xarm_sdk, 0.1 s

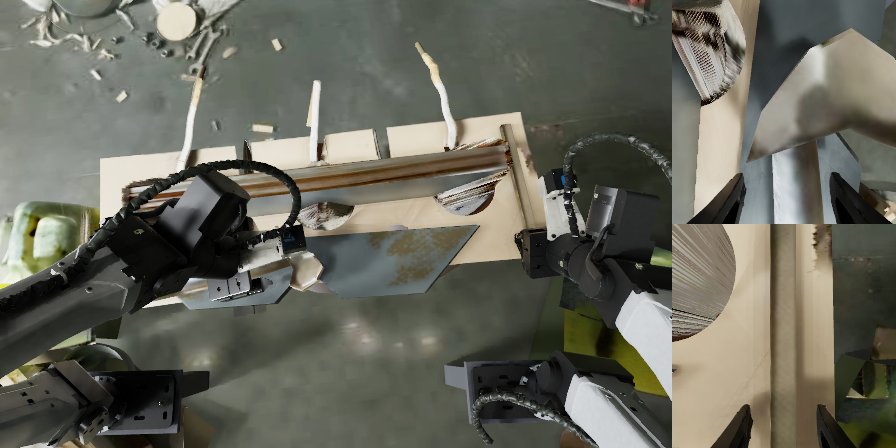R 223 -329 16, 45 5 -89, 10 -99 0, 47. L 191 90 38, 9 -41 -91, -98 -18 -2, 61. Camera 64 -11 725, 26 -2 -97, -3 -100 1
right.set_servo_cartesian([222.6, -329.4, 16.3, -180.0, -26.6, 5.8])
right.set_gripper_position(427)
left.set_servo_cartesian([191.1, 89.7, 38.0, -178.7, -24.8, -80.4])
left.set_gripper_position(557)

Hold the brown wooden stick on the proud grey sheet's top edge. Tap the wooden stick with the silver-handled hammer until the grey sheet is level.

right.set_servo_cartesian([220.9, -329.4, 21.6, -180.0, -26.7, 5.8])
right.set_gripper_position(439)
left.set_servo_cartesian([174.0, 114.0, 29.9, -181.0, -17.2, -78.8])
left.set_gripper_position(559)
